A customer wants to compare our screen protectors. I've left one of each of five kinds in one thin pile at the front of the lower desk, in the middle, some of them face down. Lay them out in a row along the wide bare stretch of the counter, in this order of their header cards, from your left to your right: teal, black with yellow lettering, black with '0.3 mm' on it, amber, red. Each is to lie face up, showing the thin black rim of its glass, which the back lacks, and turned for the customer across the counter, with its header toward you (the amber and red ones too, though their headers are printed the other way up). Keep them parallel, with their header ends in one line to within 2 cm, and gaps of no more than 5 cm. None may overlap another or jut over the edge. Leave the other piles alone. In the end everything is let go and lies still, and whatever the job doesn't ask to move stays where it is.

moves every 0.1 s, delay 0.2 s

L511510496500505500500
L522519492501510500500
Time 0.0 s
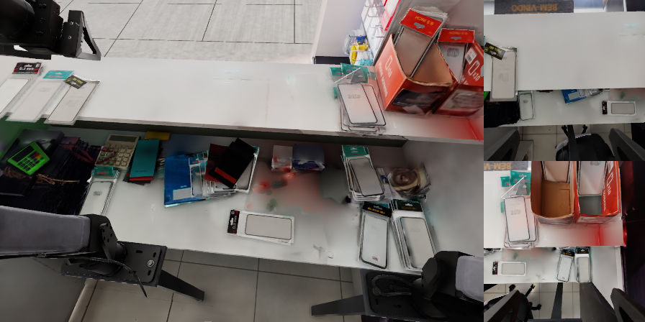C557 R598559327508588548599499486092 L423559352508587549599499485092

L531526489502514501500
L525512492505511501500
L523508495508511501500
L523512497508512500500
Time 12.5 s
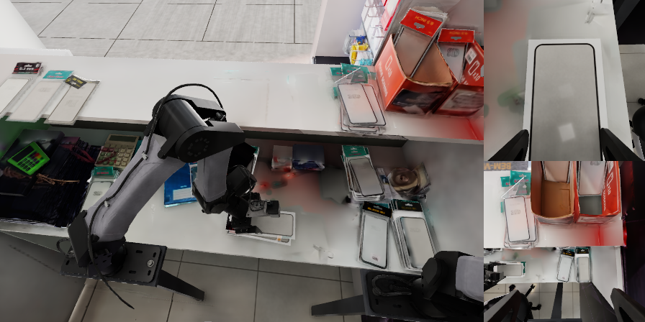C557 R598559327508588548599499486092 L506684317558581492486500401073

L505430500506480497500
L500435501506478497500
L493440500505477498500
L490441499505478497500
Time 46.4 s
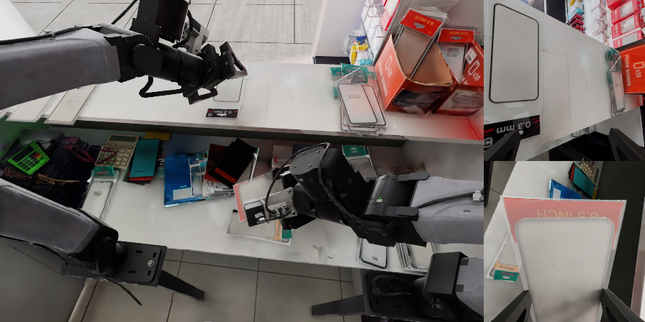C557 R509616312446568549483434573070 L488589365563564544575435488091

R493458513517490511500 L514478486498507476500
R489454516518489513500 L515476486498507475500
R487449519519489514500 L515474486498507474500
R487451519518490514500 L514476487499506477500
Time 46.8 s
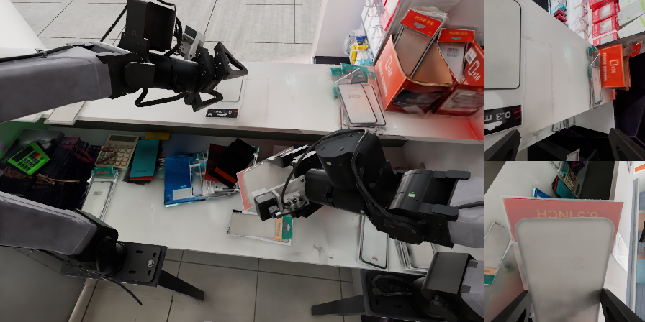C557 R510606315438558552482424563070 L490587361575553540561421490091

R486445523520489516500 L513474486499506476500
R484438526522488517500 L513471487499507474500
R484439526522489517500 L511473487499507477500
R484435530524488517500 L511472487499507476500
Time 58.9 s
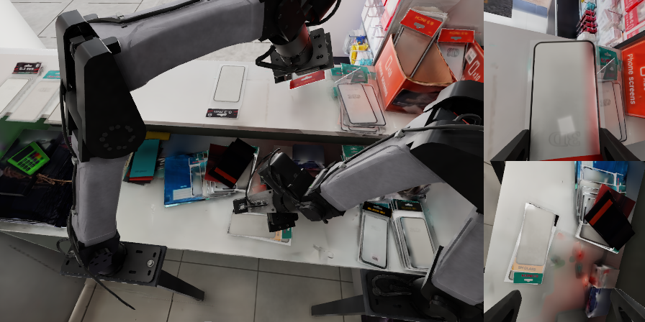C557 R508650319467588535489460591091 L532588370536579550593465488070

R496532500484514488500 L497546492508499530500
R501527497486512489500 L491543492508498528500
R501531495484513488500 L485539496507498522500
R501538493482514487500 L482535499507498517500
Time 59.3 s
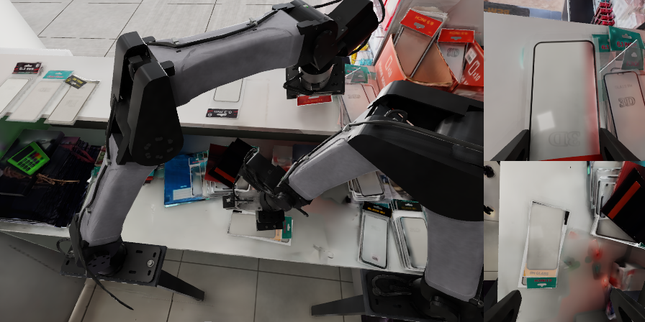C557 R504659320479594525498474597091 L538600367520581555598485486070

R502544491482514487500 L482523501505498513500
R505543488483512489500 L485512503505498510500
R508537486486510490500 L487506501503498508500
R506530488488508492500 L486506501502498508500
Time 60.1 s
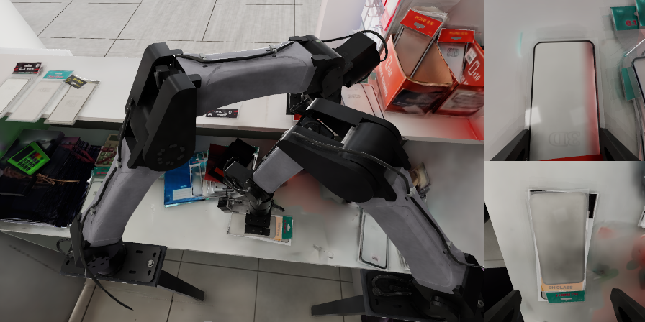C557 R503679319496600505516496599091 L536610367511579560599497486070

R505514494496501497500 L490505497498499506500
R503509496497501497500 L491505497498500505500
R501506498 L493504498499500504500
R500505498 L495503498499500503500
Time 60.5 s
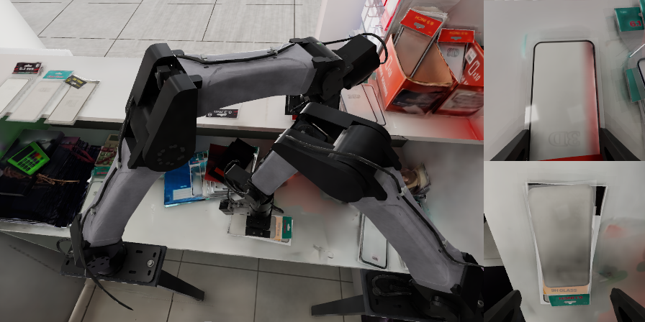C557 R504682318499600503517497598091 L535610367509578562599500486070

R502505498498500498500 L496503498
R502506497498500498500 L496503498
R503505497498500498500 L496503498
R503503497 L496503498
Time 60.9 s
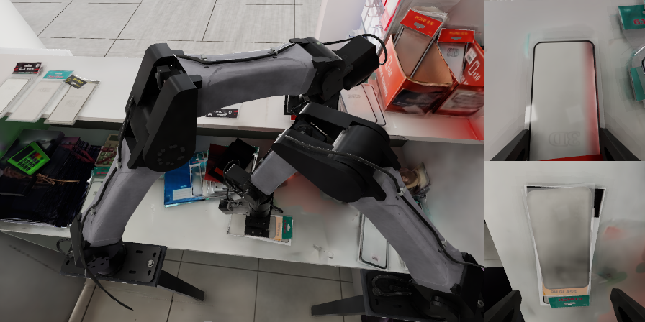C557 R504683318498600503518497598091 L535610367508578562599501487070

R502501498 L497503498
L497503498
L497503498
L497503498
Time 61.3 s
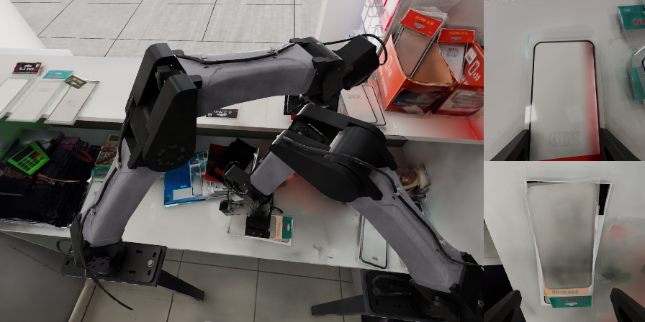C557 R504683318500600501518499598091 L535610367508578562599501487070

L497503498
L497503498
L497503498
L497503498
L497503498
L499501499
L500499500500500500500
L500499500500500500522
L500500500500500500522
L502500500499500499513
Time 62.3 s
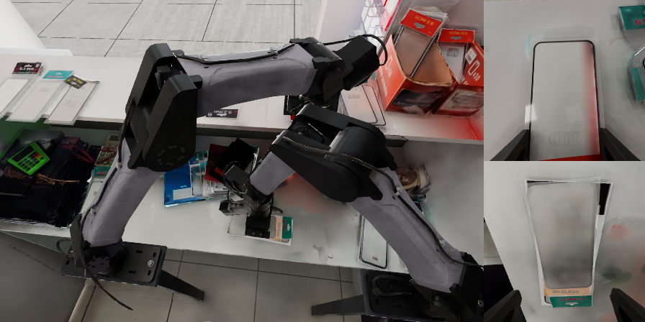C557 R504683318500600501518499598091 L534610367507578562599502487074

L506501499499501497500
L506501499499501497500
L506501499499501497500
L505497499499501497500
L506493499499501497500
L505478499499501497500
L504463499499501497500
L506456501500501496500
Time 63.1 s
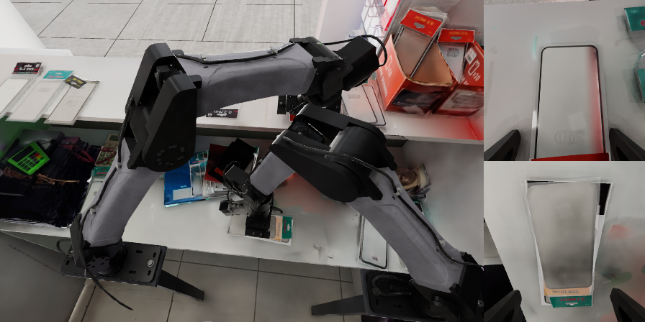C557 R504683318500600501518499598091 L533609366504578562599505488091

R495510501500497500500 L502451506502501494500
R492518503500494500500 L494456507503501495500
R489523504500492501500 L489461506502501495500
R491515502501493501500 L494461508504500493500
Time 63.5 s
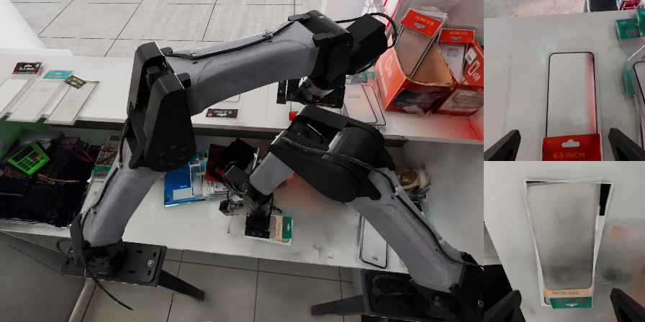C557 R504686318501600501517499598091 L531601365502580559599508486091

R491505502501494502500 L493455510505500490500
R491499503502496503500 L494451509507500489500
R491497504502496503500 L493449509507500488500
R492498504502497503500 L496450510508500488500
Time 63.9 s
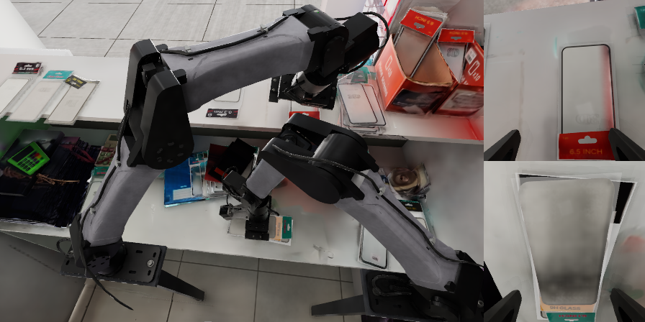C557 R504690318502600499514500599091 L526601365499582557598512486091

R492498504502497503500 L498454510507500488500
R492498503502498503500 L500459509507500489500
R494498503501498502500 L500461509507500489500
R496498502 L499460509507500489500
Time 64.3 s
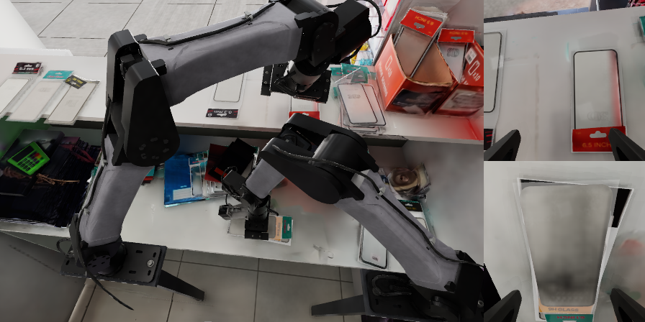C557 R503690318501600500513500599091 L523597366499582557598511486091

R497498502 L499458509508500488500
R499498501 L502457510508500488500
R499499501 L505459509508500487500
L508461509508500487500
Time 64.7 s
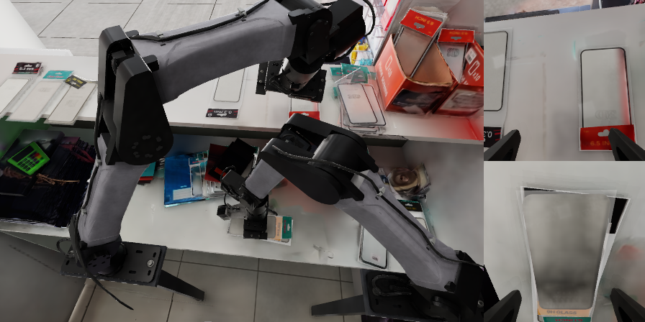C557 R502690318500600501511499599091 L520596366498583556598512486091

L509462509508500488500
L509461509508500488500
L509461509508500488500
L509463509508500488500
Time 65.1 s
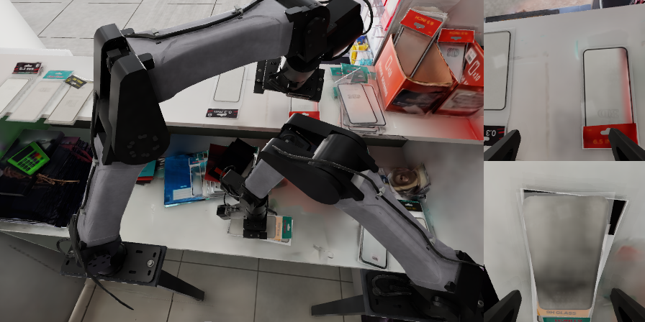C557 R502690318500600501511499599091 L519596366498583556598512486091

L509469509507500489500
L509480508506500492500
L508493506503500495500
L506502503
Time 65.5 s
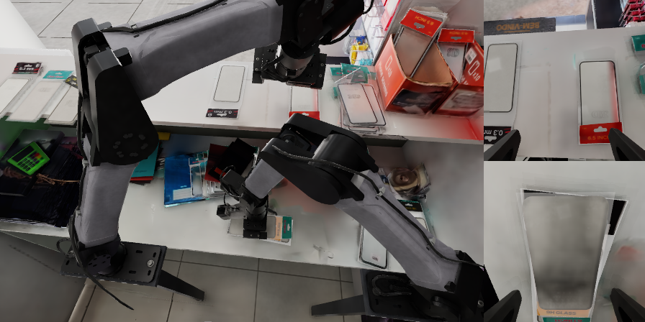C557 R502690318500600501511499599091 L519587367504580560599505486091

L504504502
L502505501
L502506500
L501507500
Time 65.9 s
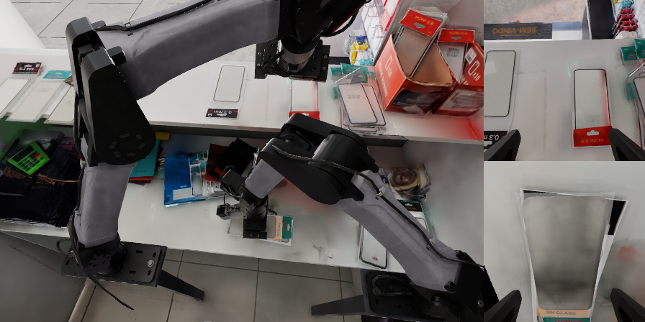C557 R501690318500600501511499599091 L521585368507578562599502486091

L500507500
L500507500
L500506500
L500506500
L500506500
L500506500
L500506500
L500505500
L500504500
hold
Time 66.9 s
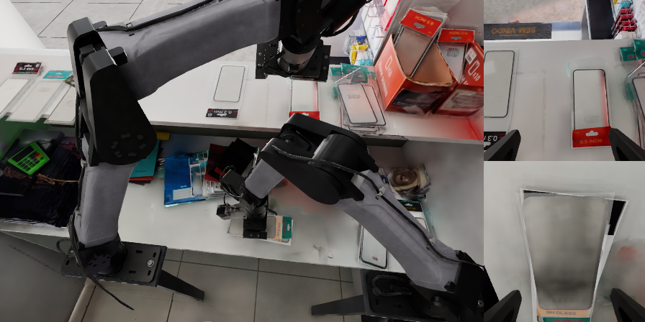C557 R501690318500600501511499599091 L521586368507578562599502486091

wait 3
R500504500
R500508500
R500511500
R502514499
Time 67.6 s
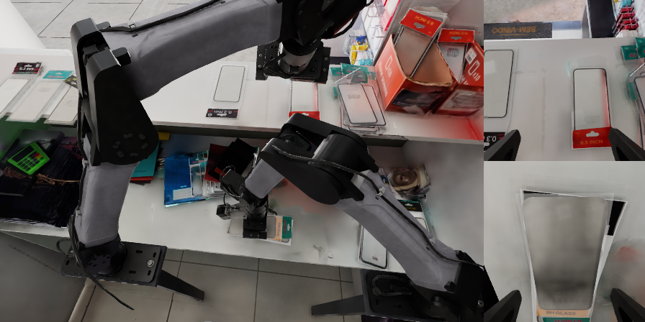C557 R501690319499600501511499599091 L521586368507579561599502486091

R504517497
R506519496
R505519496
R503516498
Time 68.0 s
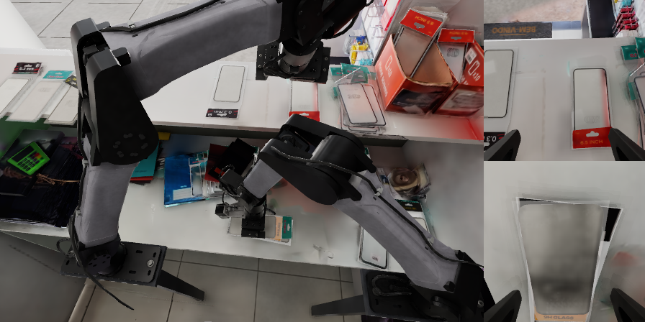C557 R500691319499600501511499599091 L521586368507579561599502486091

R501513499
R500510500
R501510499
R502510499
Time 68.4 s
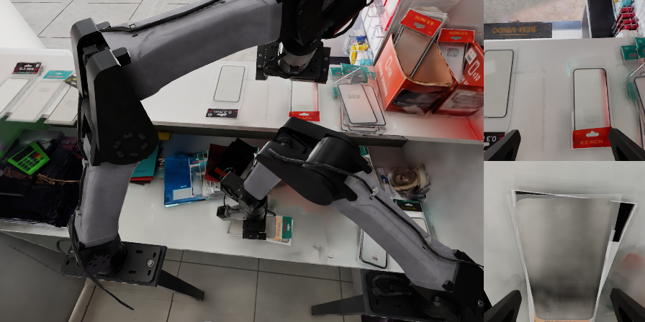C557 R501693319500600501511499599091 L521586368507579561599502486091

R502510498
R502509498
R501505499
hold
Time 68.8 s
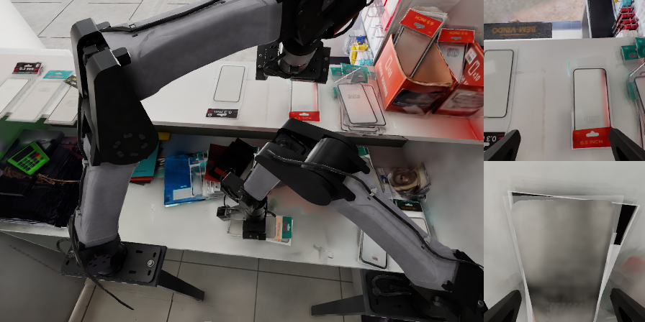C557 R501695319500600501511499599091 L521586368507579561599502486091

hold
hold
hold
hold
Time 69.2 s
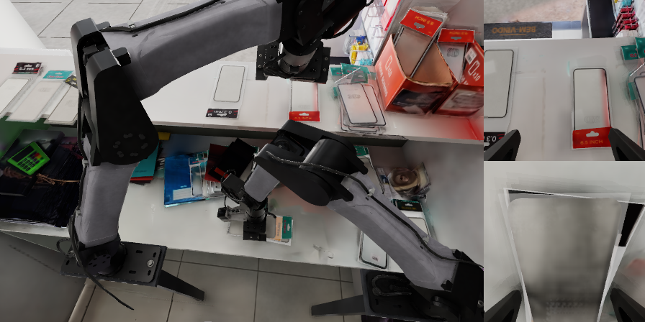C557 R501696319500600501511499599091 L521586368507579561599502486091

R500500500500500500495
R500500500500500500495
R500500499500500500490
R500500500500500500490
R501500500500500500490
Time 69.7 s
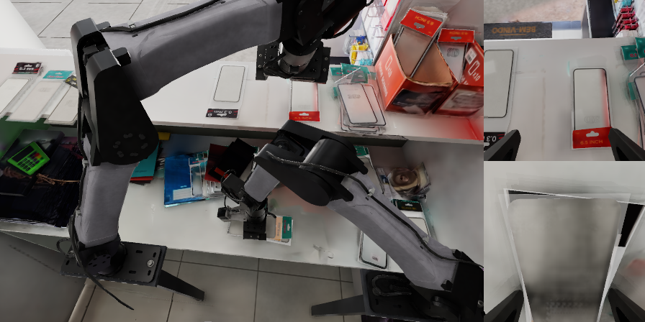C557 R501696319500600501511499599085 L521586368507579561599502486091

R501500500500500500490
R501500500500500500490
R500500499500500500490
R500500499500500500495
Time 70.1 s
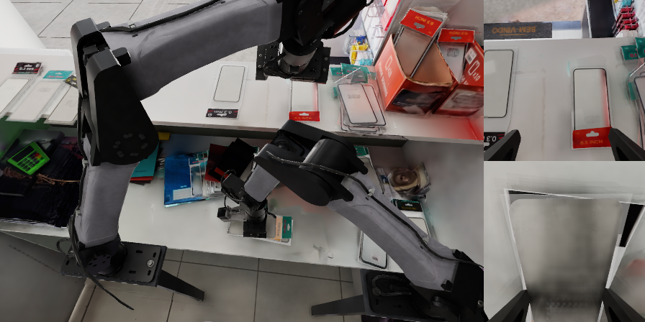C557 R501696319499600501511499599074 L521586368507579561599502486091

R501500500500500500495
R501494500500500500495
R501488500500500500505
R500474499
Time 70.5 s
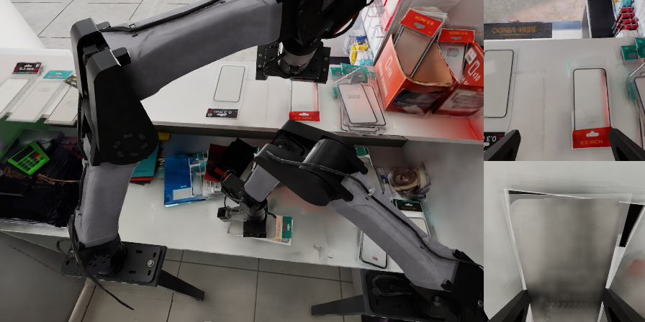C557 R501696319499600501511499599074 L521586368507579561599502486091

R500460499
R499461500
R497468502
R500481500
R506489496
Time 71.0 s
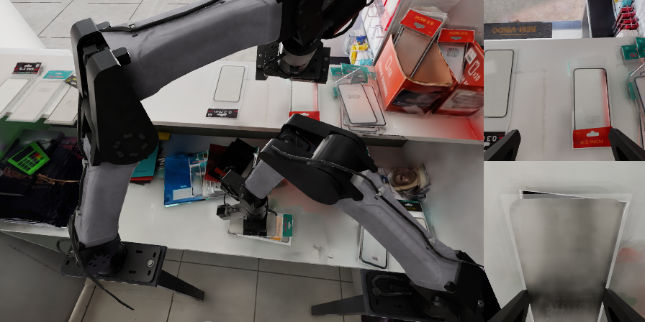C557 R501690319498600502511499599074 L521586368507579561599502486091

R506489496
R506489496
R503489498
R499490501
